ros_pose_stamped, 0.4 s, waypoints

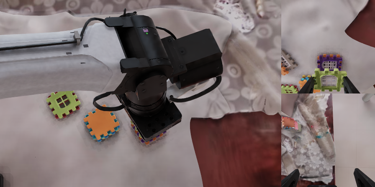R 270 -438 310, 45 2 -89, 1 -100 -2, 95. L 89 33 54, 1 2 -100, -91 -42 -2, 50. Camera -118 13 711, 36 4 -93, -11 -99 -9
right_pose: {position: {x: 0.2703, y: -0.4383, z: 0.3096}, orientation: {x: -0.972, y: -0.004, z: -0.233, w: 0.011}}
right_gripper: {position: 0.0945}
left_pose: {position: {x: 0.0895, y: 0.0329, z: 0.0542}, orientation: {x: -0.841, y: 0.541, z: 0.002, w: 0.013}}
left_gripper: {position: 0.0500}

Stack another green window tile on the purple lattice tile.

right_pose: {position: {x: 0.2702, y: -0.4382, z: 0.3098}, orientation: {x: -0.972, y: -0.004, z: -0.233, w: 0.011}}
right_gripper: {position: 0.0946}
left_pose: {position: {x: 0.0886, y: 0.0341, z: 0.0362}, orientation: {x: -0.839, y: 0.543, z: 0.011, w: 0.016}}
left_gripper: {position: 0.0396}
